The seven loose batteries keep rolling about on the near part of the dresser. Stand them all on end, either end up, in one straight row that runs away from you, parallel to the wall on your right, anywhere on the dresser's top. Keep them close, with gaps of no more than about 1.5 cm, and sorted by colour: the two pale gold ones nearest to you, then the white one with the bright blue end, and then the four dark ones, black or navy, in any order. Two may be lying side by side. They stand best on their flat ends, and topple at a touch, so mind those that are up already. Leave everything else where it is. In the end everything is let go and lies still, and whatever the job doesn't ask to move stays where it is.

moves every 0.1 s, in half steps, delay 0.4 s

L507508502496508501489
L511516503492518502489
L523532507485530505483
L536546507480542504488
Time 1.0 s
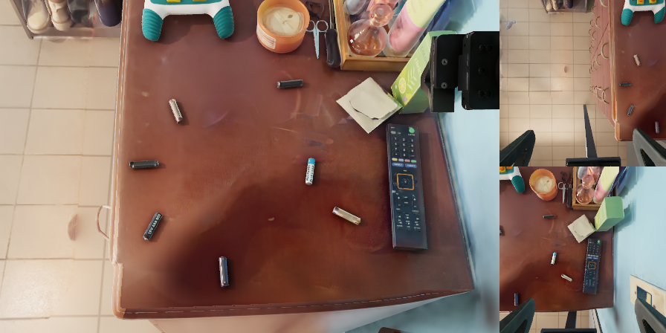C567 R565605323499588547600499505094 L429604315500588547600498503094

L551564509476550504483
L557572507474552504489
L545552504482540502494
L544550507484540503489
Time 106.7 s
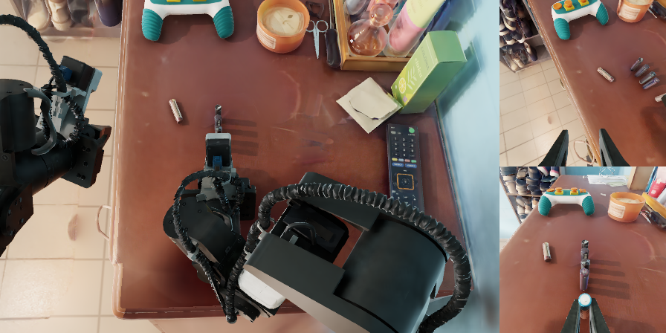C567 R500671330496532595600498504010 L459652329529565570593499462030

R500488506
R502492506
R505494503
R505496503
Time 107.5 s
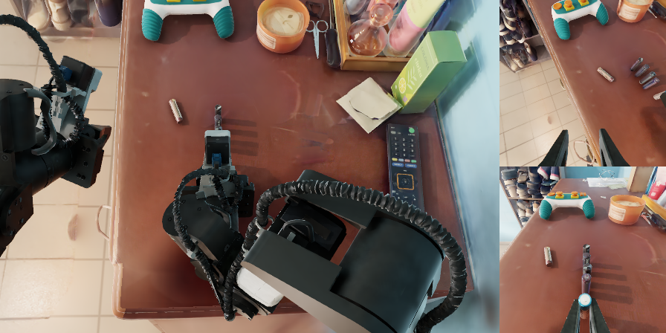C567 R499670331497530595600499504010 L459652329529565570593499462030

hold
hold
hold
R498504507
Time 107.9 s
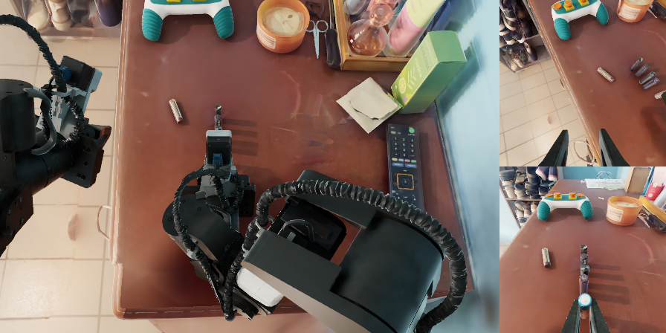C567 R500670331498529596600499503010 L459652329529565570593499462030

R497508511
R497508511
R498514507
R496518506
R495522504
R494524502
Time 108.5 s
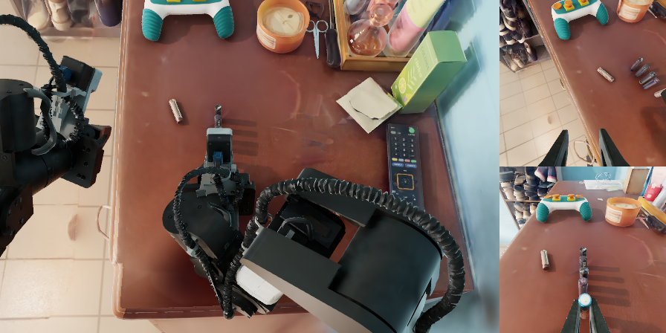C567 R500669332499529596600499502010 L459652329529565570593499462030

R494516500
R492510501
R492504501
R494506500
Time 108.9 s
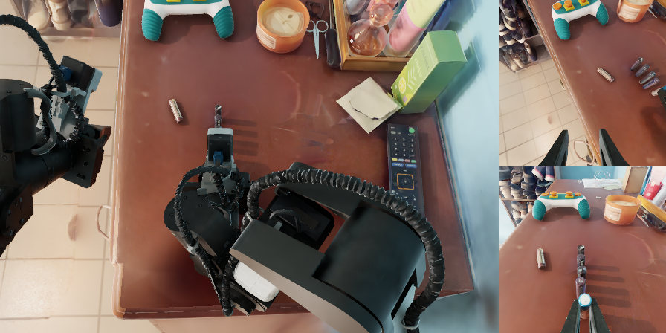C567 R501672333500529596600498501010 L459652329529565570593499462030

R494508500
R494508500
R496508499
R496506499
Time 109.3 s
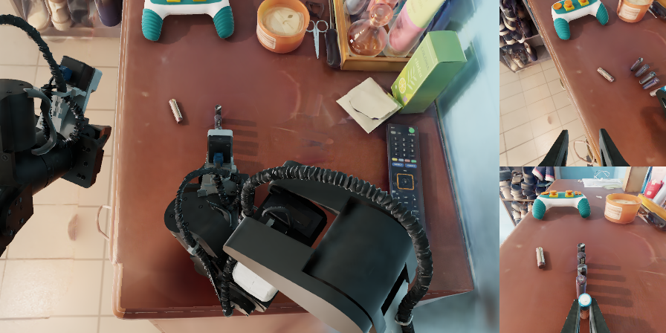C567 R500672333500528596600499501010 L459652329529565570593499462030

R496502499
hold
hold
hold
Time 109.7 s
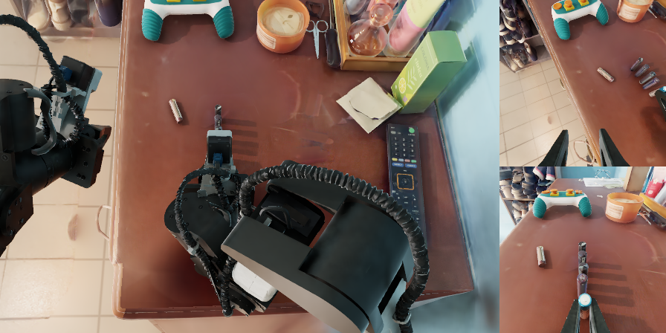C567 R500673333499529596600499502010 L459652329529565570593499462030

hold
hold
R502500499499500498531
R500500500499500498531
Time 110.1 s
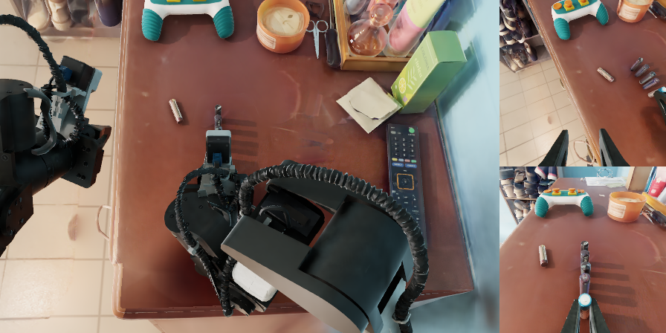C567 R500673333498529596600499503010 L459652329529565570593499462030

R500500500499500498523
hold
hold
hold
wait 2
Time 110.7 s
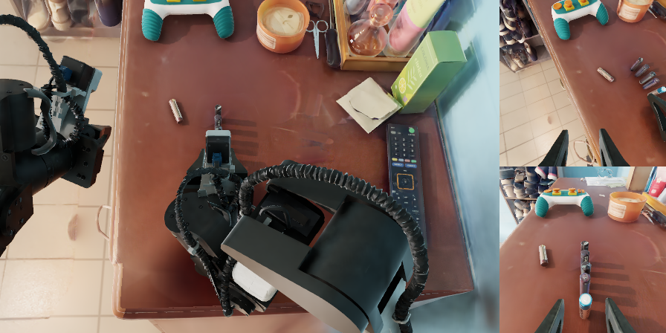C567 R499673333498529596600499503039 L459652329529565570593499462030

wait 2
R502494487
R503488476
R503476470
R506466467
R510462465
R516466465501506502500
R524474469494500500500
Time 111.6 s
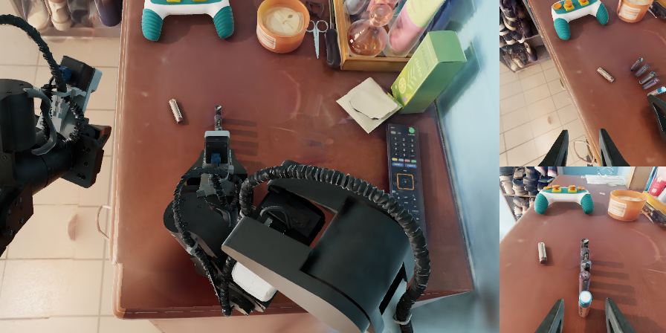C567 R499673332498531595600497503039 L459652329529565570593499462030

R531478471485494499500
R543486471473486496500
R545494469463476495500
R555510470455472491500
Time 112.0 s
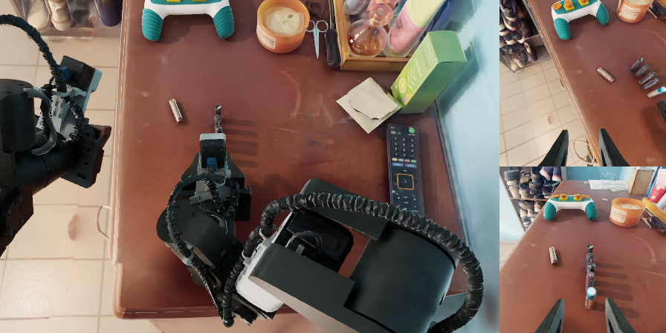C567 R498667328496530595600499505039 L459652329529565570593499462030

R554524466450466487500
R552538458446460482495
R548544453445456478495
R545546450445454478500
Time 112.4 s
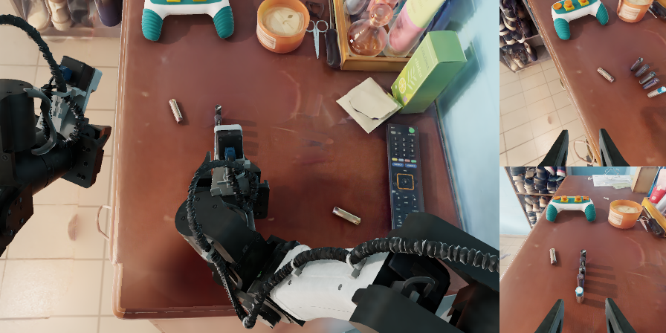C567 R503660327490537592599501511039 L459652329529565570593499462030

R539538452447452479500
R534524456450452480500
R529510459453452484500
R529508459455452483495
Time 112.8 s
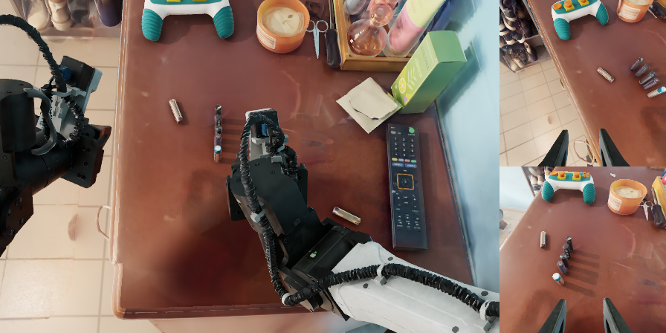C567 R513660325481557580597500523035 L459652329529565570593499462030

R532510456457452482495
R534514456456452480500
R536520455455452479500
R538522454455452477500
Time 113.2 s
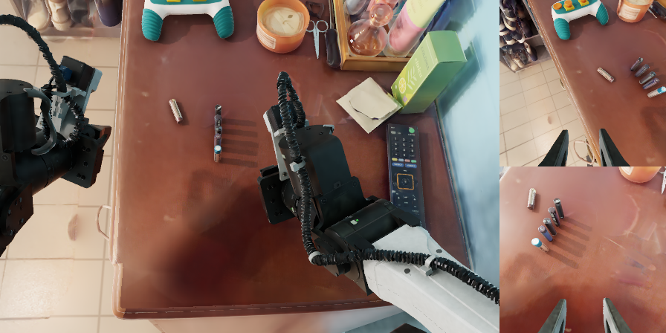C567 R522663322477576561592498538034 L459652329529565570593499462030

R540518454457454476500
R540516456459454475500
R543516457460456473500
R545520456460458473500
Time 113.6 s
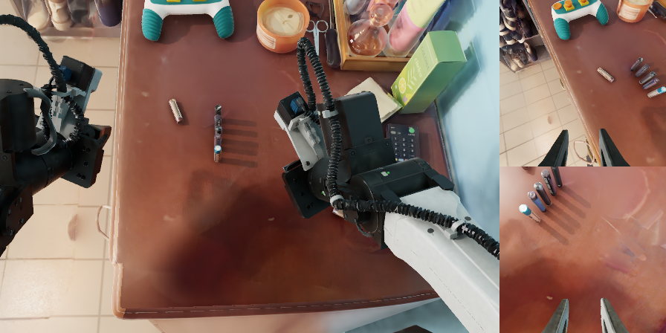C567 R530663320477588541584497554031 L459652329529565570593499462030

R547520458464462472500
R538516463470470478500
R537514465474474477500
R533512471476476476500
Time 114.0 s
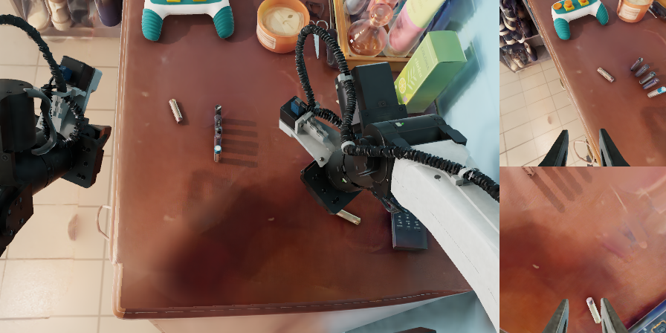C567 R537665317483596521572497570031 L459652329529565570593499462030

R531512473478478476500
R526510475481484481500
R524510476481484479500
R520512477480482477500
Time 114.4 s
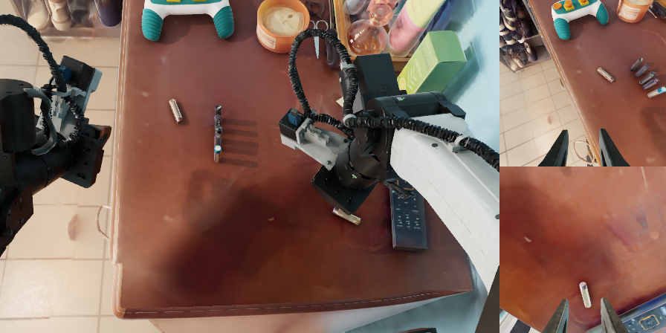C567 R542667315493599507559498581031 L459652329529565570593499462030

R521514479480482477500
R515514476481482479500
R512514477481482479500
R508508479484488484500
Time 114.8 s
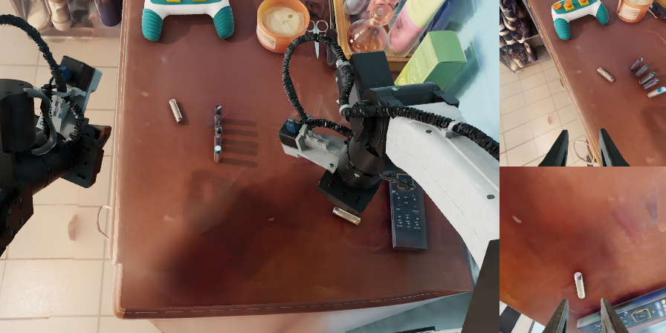C567 R545668314500600502554498584031 L459652329529565570593499462030

R506506479486492490500
R508502479489496493500
R506502479487496494500
R504502480488498495500
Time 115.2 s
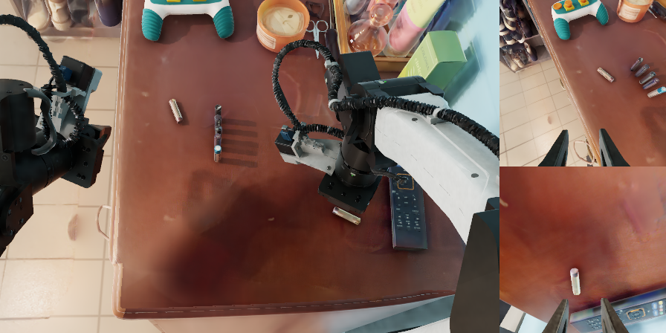C567 R547670314509600498547498588031 L459652329529565570593499462030

R504502480488498495500
R502502480490498495500
R501500485492498496500
R501500491
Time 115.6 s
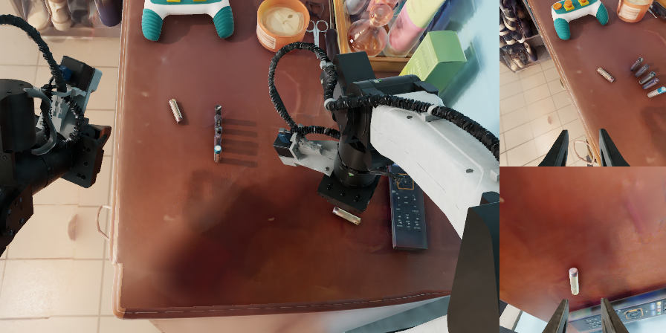C567 R548670314511599497546498589031 L459652329529565570593499462030

hold
hold
hold
hold
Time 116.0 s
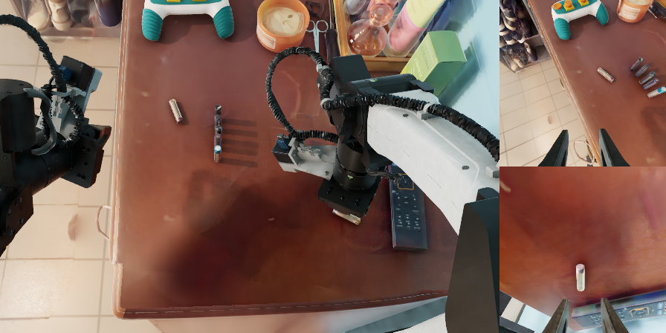C567 R548671311513599493545501590031 L459652329529565570593499462030

R498516501499500496500
R498530501497500490500
R496528501497502490500
R497530503499502490500
R498528507503504491500
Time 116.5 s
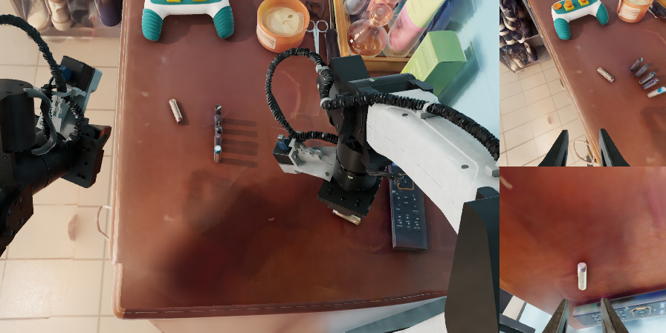C567 R548671311513599492544501590031 L459652329529565570593499462030

R499530509503504491500
R499524509504504494500
R500522506504506494500
R500522506504506494500
